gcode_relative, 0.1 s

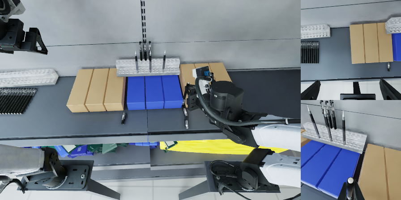R 289 -144 129, 89 33 -32, 36 -93 3, 10. L 276 354 303, 46 1 -89, -1 -100 -2, 92. Camera -84 0 557, 59 0 -80, 1 -100 0

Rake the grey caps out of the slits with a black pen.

T1 G91 G1 X-6.4 Y0.0 Z4.0 A0.1 B-0.2 C0.0 S0.0
